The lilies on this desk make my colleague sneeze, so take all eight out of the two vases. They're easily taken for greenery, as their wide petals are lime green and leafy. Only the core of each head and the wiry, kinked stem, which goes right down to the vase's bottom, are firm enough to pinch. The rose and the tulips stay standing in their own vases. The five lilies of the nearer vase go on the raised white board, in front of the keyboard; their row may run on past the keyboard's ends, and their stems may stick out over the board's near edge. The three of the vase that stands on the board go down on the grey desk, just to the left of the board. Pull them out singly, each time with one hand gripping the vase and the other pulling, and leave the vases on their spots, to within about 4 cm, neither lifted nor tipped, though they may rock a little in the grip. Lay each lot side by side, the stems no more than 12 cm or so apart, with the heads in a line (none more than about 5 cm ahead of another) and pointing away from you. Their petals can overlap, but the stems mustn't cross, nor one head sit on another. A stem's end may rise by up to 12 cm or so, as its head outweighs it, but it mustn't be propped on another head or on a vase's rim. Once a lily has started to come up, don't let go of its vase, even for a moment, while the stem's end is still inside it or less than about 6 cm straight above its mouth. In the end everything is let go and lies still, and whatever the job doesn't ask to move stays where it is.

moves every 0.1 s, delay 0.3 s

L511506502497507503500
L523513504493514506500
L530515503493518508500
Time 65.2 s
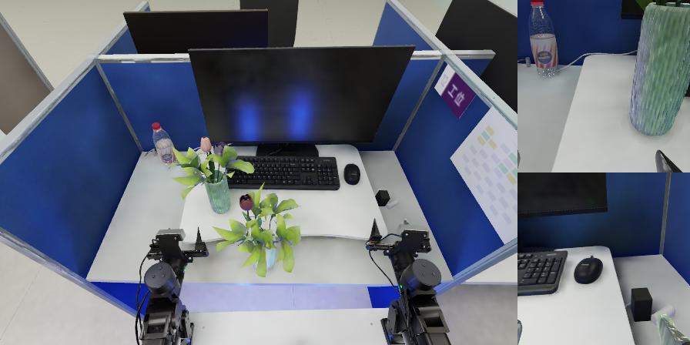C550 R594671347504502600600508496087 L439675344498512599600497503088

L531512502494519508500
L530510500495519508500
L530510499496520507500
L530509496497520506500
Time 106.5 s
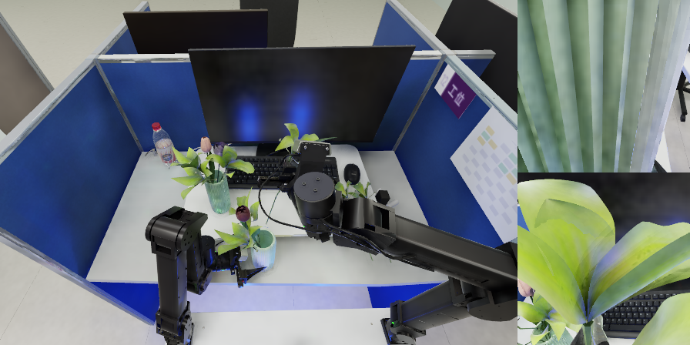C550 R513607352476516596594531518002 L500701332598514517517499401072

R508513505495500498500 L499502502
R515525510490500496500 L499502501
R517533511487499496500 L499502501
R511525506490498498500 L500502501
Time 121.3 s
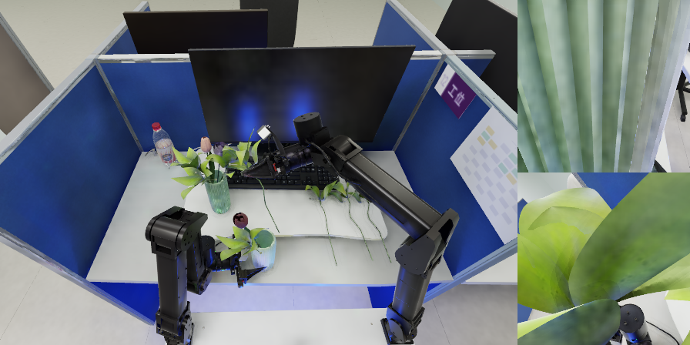C550 R488623353405522479497562578004 L500701332598514517517499401072

R520526515496510490500 L499502502
R521527515496510490500 L499502502
R522529516495511489500 L499502501
R520526515496510490500 L499502501
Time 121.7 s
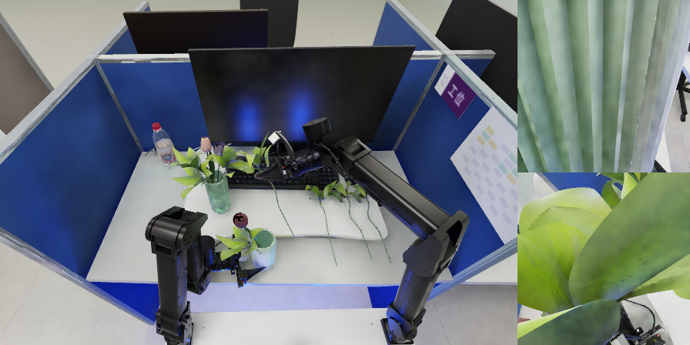C550 R496633359406533490515565575004 L500701332598514517517499401072

R520527514496510489500 L499502501
R523528514495511488500 L499502501
R519524512496509490500 L500502501
R519526511495510489500 L500502501
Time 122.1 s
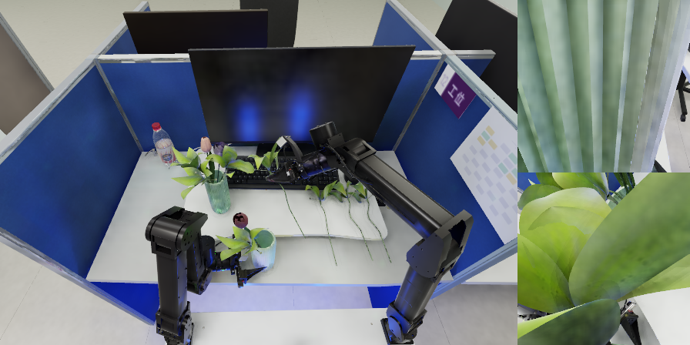C550 R503642364410544499532565569004 L500701332598514517517499401072

R521529512495512487500 L499502501
R517523510495510490500 L499502502
R517522509495511490500 L499502502
R519527510494513488500 L499502501
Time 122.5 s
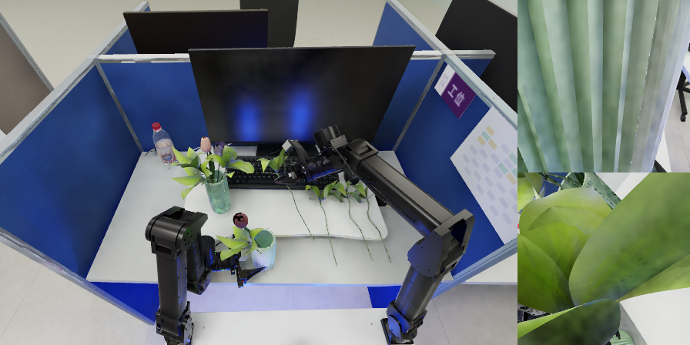C550 R511652369419558508551562560004 L500701332598514517517499401072

R523532511493515485500 L499502501
R522532511492516484500 L499502501
R520532509492516484500 L500502501
R519532507492516484500 L500502501
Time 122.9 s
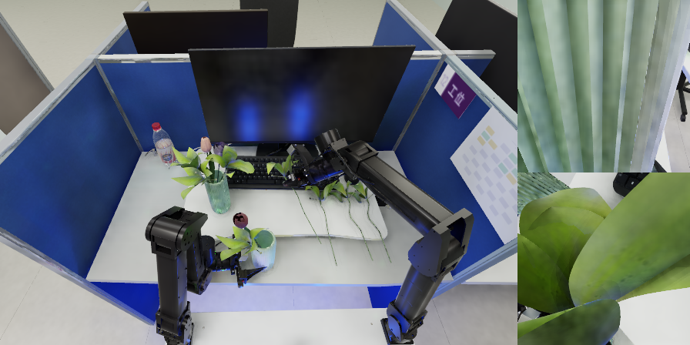C550 R517659372430569516567556549004 L500701332598514517517499401072

R517529505492516484500 L499502501
R516529505492516484500 L499502502
R516528504492516484500 L499502501
R516526503493516484500 L499502501
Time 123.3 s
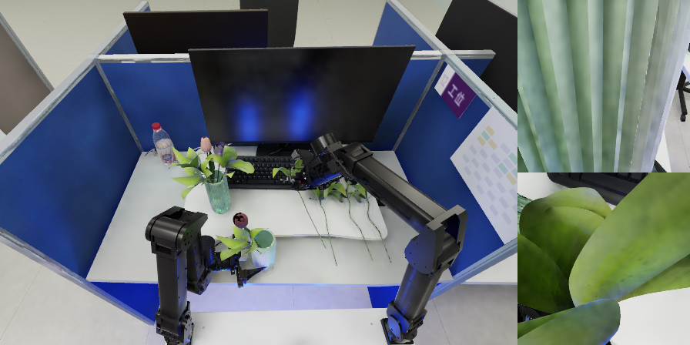C550 R523668375445581521582546533004 L500701332598514517517499401072

R517526503493516484500 L499502501
R517526503493517484500 L499502501
R517527503493517484500 L500502501
R517526502493517484500 L500502501
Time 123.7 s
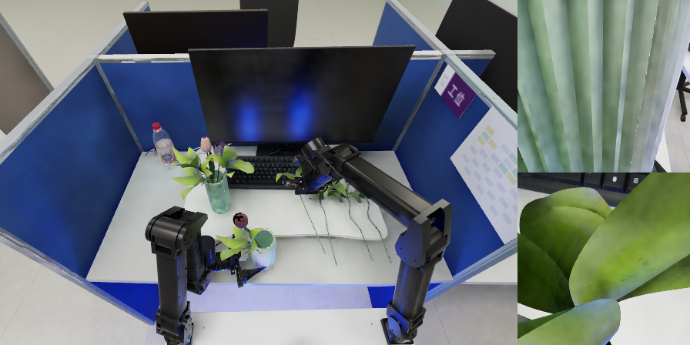C550 R528677376466591523594531515004 L500701332598514517517499401072

R516528501494514485500 L499502501
R514528500495512488500 L499502502
R512525500496509490500 L499502502
R509516500497506493500 L499502501
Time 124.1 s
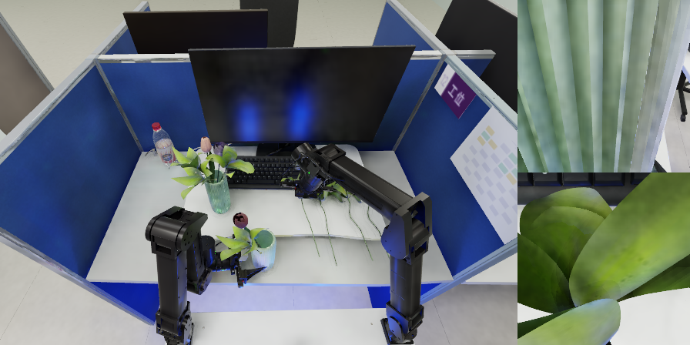C550 R532685377487597520599515495004 L500701332598514517517499401072

R507514499498504495500 L499502501
R505513499499502497500 L499502501
R505515499500502497500 L500502501
R505514499500501497500 L500502501
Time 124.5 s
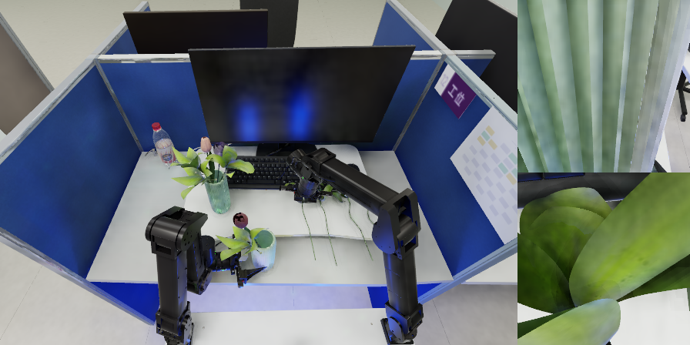C550 R534692378497598517599506486004 L500701332598514517517499401072

R504512500500501497500 L499502501
R504510501500501497500 L499502502
R505511500499501497500 L499502501
R506512499499501497500 L499502501
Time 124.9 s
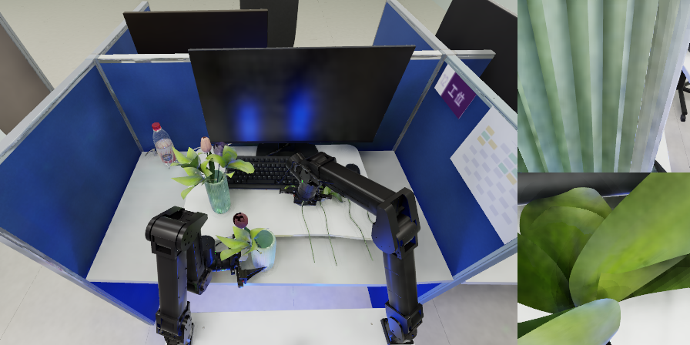C550 R535696377497598517599505486004 L500701332598514517517499401072

R505509499499501497520 L499502501
R505506499499502497520 L499502501
R505505499499502497512 L500502501
R505505499499501497500 L500502501
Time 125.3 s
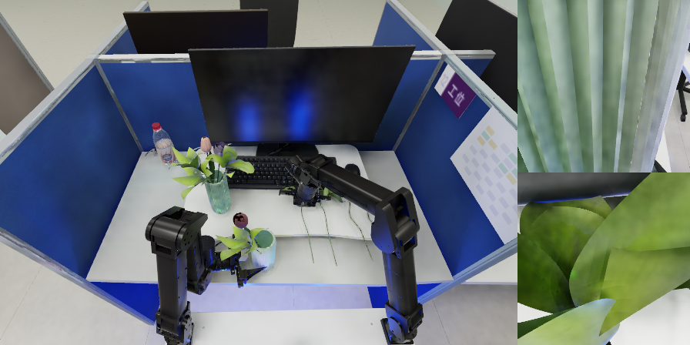C550 R534698377497598517599505486007 L500701332598514517517499401072

R505504499499501497500 L499502501
R505504499499501497500 L499502502
R504503499 L499502502
R503502500 L499502501
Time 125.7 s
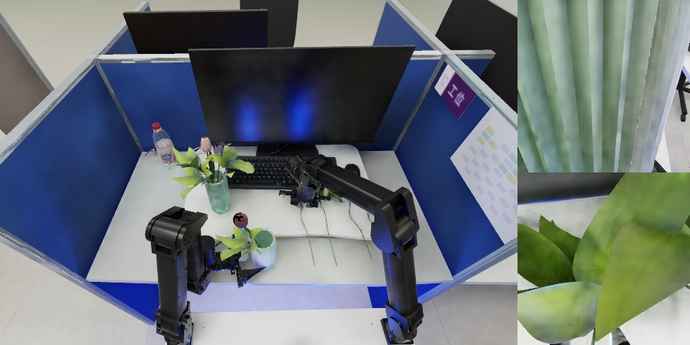C550 R535699377498598517599505485023 L500701332598514517517499401072

L499502501
L500502501
L500502501
L499502501
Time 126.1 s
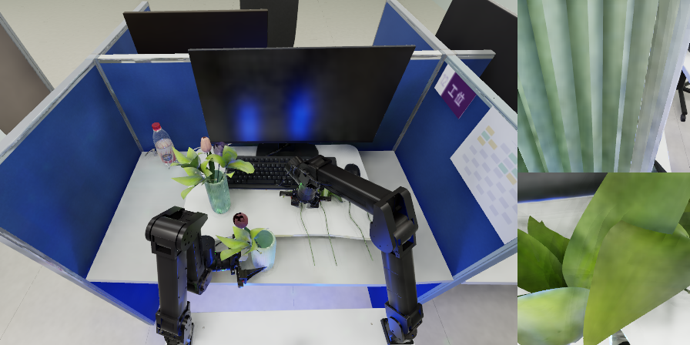C550 R536700377500599516599503485023 L500701332598514517517499401072

L499502502
L499502502
L499502501
R499479494505497500500 L499502501
R498458489511495500500 L500502501
R493457479514493500500 L500502501
R490470472514493500500 L499502502
R489482471512493499500 L499502502
R488484472513493500500 L499502501
R487486471515494501500 L499502501
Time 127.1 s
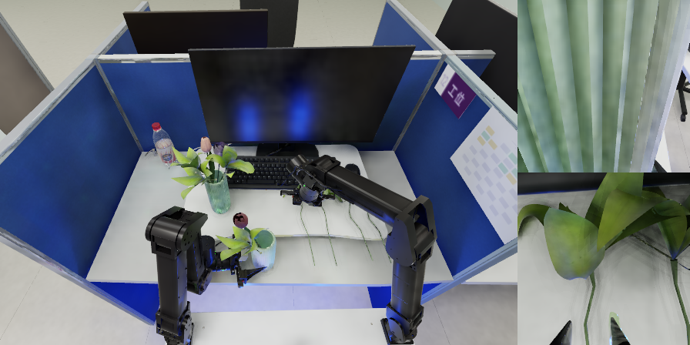C550 R535688372499596529599504491023 L500701332598514517517499401072

R486488468515494501500 L499502501
R490491482510497501500 L499502501
R491491483509497501500 L500502501
R490491476511496500500 L500502501
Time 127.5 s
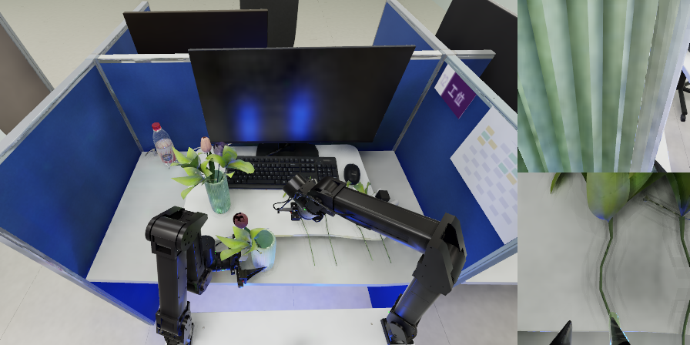C550 R531683359496590543600503502023 L500701332598514517517499401072

R486488467514494500500 L499502501
R491491481510497501500 L499502502
R492492482510497501500 L499502501
R490491476512496501500 L499502501
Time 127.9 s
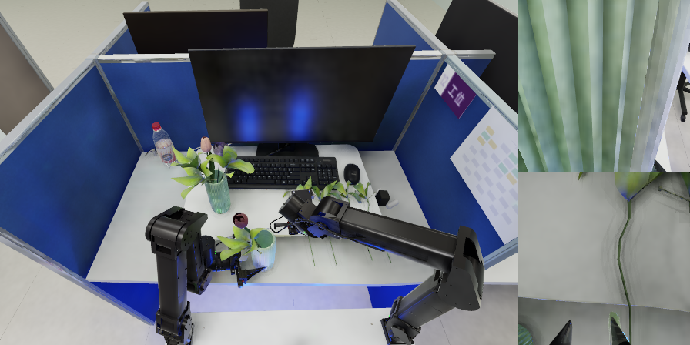C550 R526679347493583555599502510023 L500701332598514517517499401072

R487489471513494501500 L499502501
R488488472515495501500 L499502501
R487487471517494501500 L500502501
R490489477514495501500 L500502501
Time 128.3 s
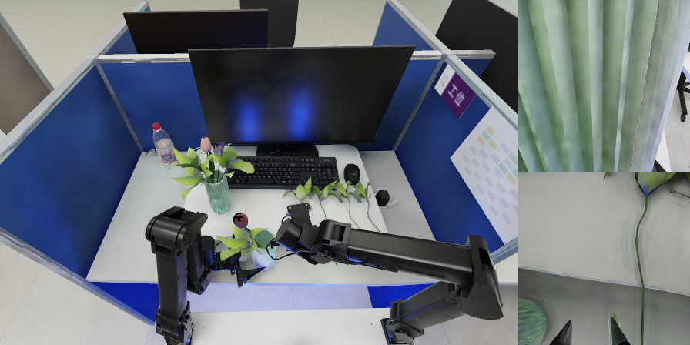C550 R523677339489576564599500516023 L500701332598514517517499401072

R489488478515495501500 L499502501
R487487474517494501500 L499502502
R490491481513496501500 L499502502
R491491484514496501500 L499502501
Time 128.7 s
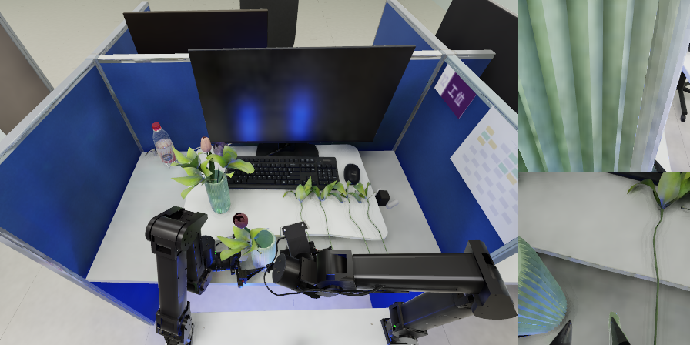C550 R518673327482562576596496526023 L500701332598514517517499401072

R488489481517493500500 L499502501
R485488477520491500500 L499502501
R485487480521491500500 L500502501
R486487483520492500500 L500502501
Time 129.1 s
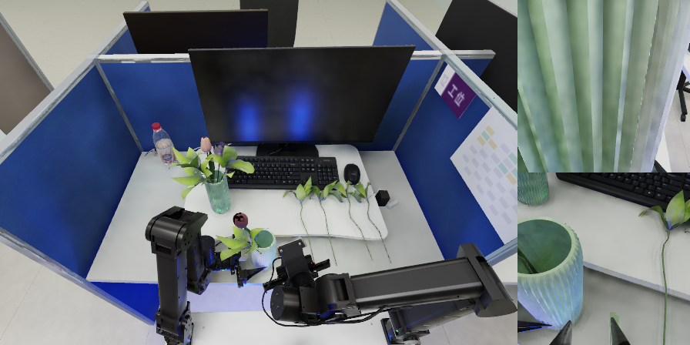C550 R514670320475550583594492532023 L500701332598514517517499401072

R486487486519492500500 L499502501
R491490491513495500500 L499502502
R492490492511496501500 L499502501
R493490492511496500500 L499502501
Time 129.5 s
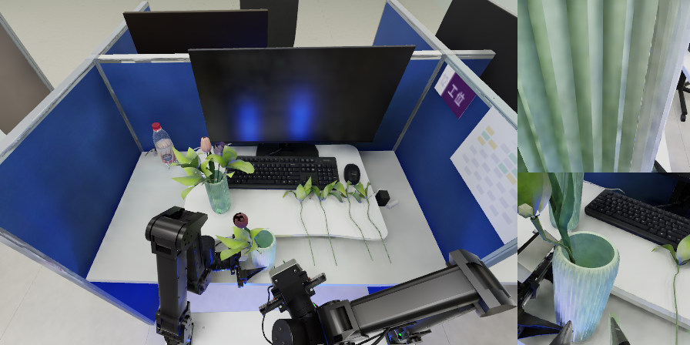C550 R509667312464529589590483541023 L500701332598514517517499401072

R494492493508497501500 L499502501
R494492494507497501500 L499502501
R495495494507497500500 L500502501
R495494494506497500500 L500502501
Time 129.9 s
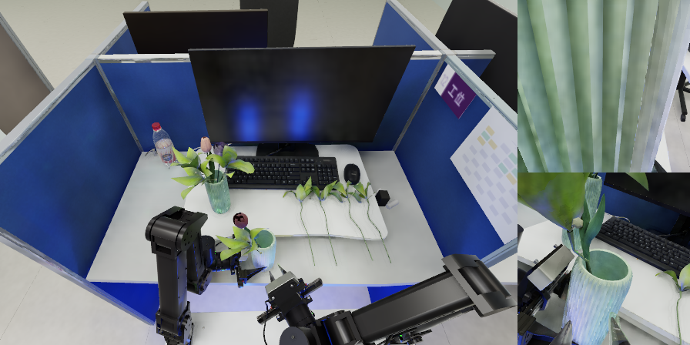C550 R505664308458515590587477544023 L500701332598514517517499401072

R496494494506497500500 L499502501
R496494493506497500500 L499502502
R495494493506496500500 L499502502
R497495496504497501500 L499502501
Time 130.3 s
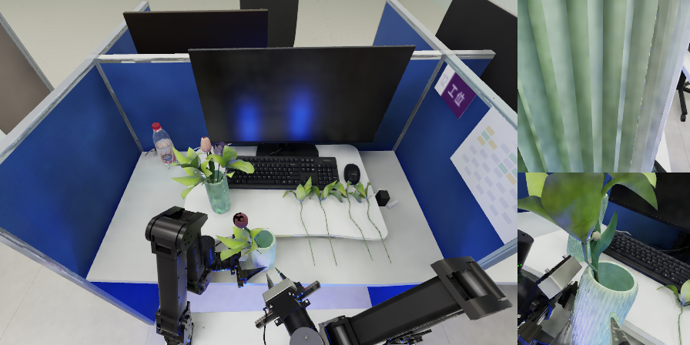C550 R504663307456509589585474545023 L500701332598514517517499401072

R498497497502498501500 L500502501
R498498498 L500502501
R499499498 L499502501
R499499498 L499502502
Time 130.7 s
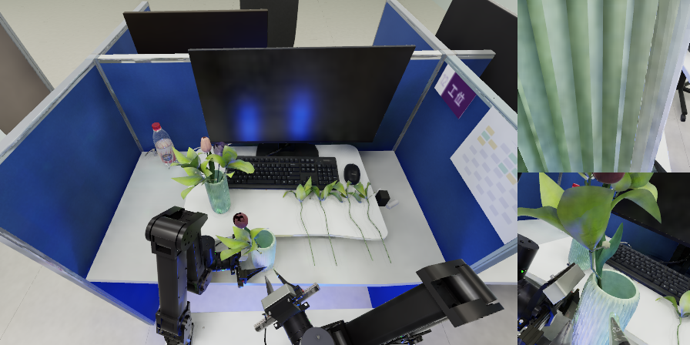C550 R503662305454504589584471545023 L500701332598514517517499401072

R499499498 L499502502
R499500498 L499502501
L499502501
L499502501
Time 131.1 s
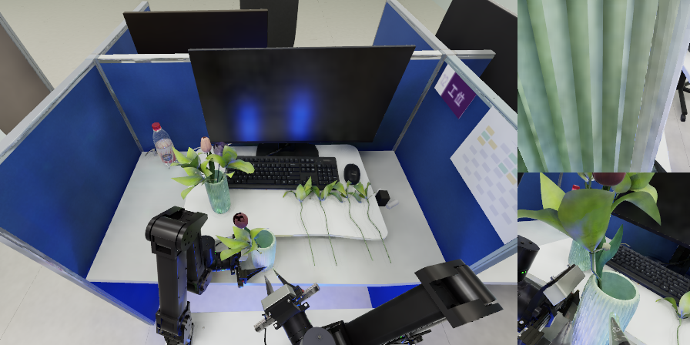C550 R503661305454504588584471545023 L500701332598514517517499401072

L500502501
L500502501
R492501513503500494500 L499502501
R485503526506499488500 L499502502
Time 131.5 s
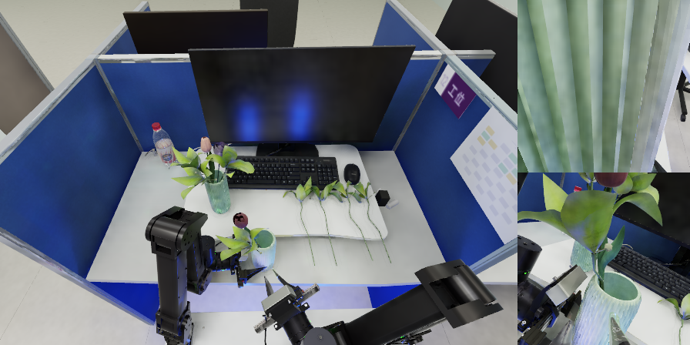C550 R502661305453504588584471546023 L500701332598514517517499401072

R486502524506499489500 L499502502
R485502524505499491500 L499502501
R483501529504499493500 L499502501
R487500523502499496500 L500502501
R488500520 L500502501
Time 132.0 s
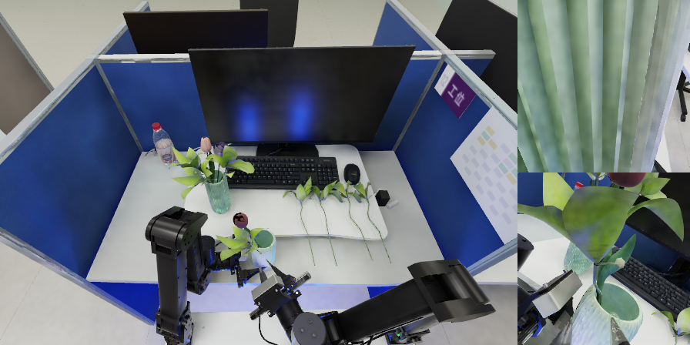C550 R498663312452504588579459545023 L500701332598514517517499401072

R486500524 L499502501
R490501519500500499494 L499502502
R495500507500500499494 L499502501
R498499501500500500489 L499502501
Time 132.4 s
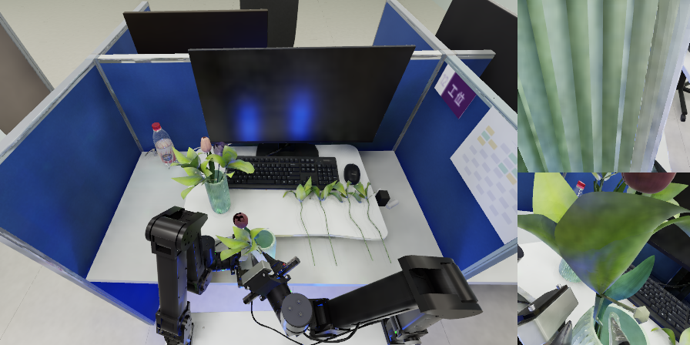C550 R493663322452504588577454544023 L500701332598514517517499401072

R499499501500501500490 L499502501
R500499501500501500492 L499502501
R499500500500500500495 L500502501
R498501499500499500495 L500502501
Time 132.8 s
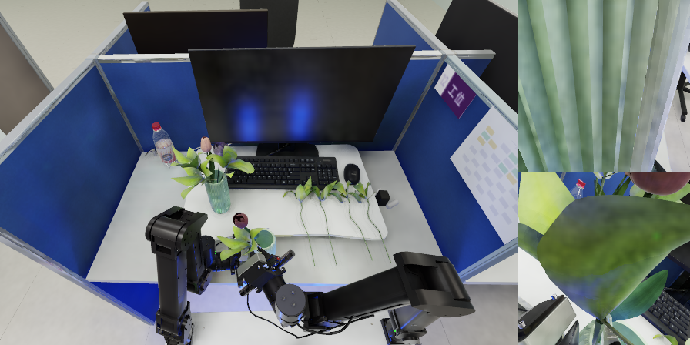C550 R491663325452505588577454544011 L500701332598514517517499401072

R498500499 L499502502
L499502502
L499502501
R499487500500499500504 L499502501
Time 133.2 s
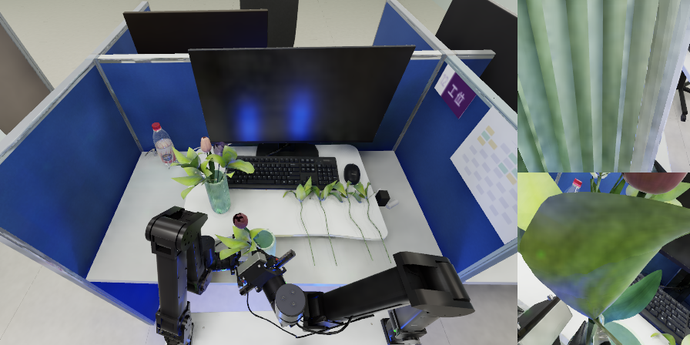C550 R492663325453504588577454543004 L500701332598514517517499401072

R500474501 L499502502
R501460502 L500502501
R505454504 L500502501
R503451503 L499502502
R500449501 L499502502
R496449497 L499502502
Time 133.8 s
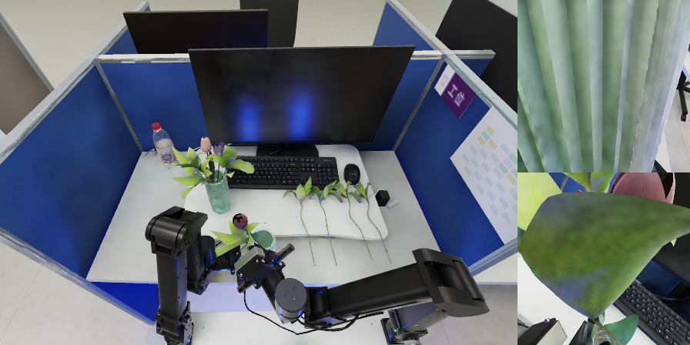C550 R490651325450504587576454546004 L500701332598514517517500401072

R493451493500503499500 L499502502
R492452492500503499500 L499502501
R490452493500503498500 L500502501
R492451494500504498500 L500502501
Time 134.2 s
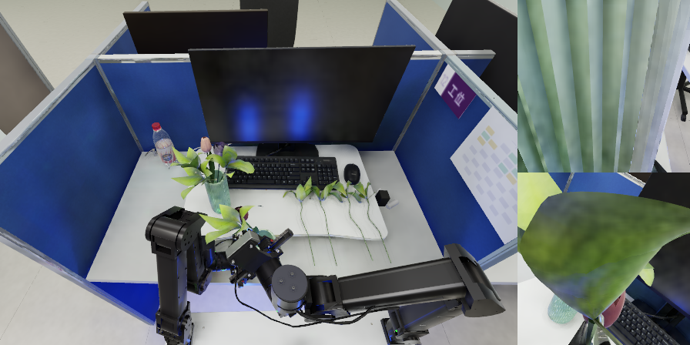C550 R487633324450504586576454547004 L500701332598514517517500401072

R493449494500504498500 L499502502
R499469498500504499500 L499502502
R505491501500504499500 L499502502
R506501503500504498500 L499502502
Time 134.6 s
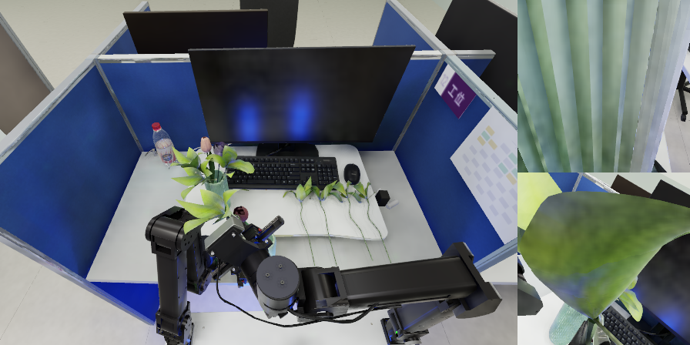C550 R480613320449504586576454547004 L500701332598514517517500401072

R506500503500504499500 L499502501
R506498503500504501500 L499502501
R507497503500503501500 L499502501
R505497502 L499502501
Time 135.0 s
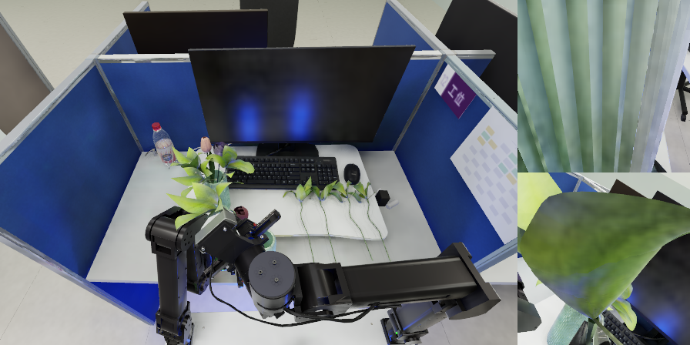C550 R479608319449505586575453547004 L500701332598514517517500401072

R503498502 L500502501
R503499501 L500502501
R502499501 L499502502
L499502502
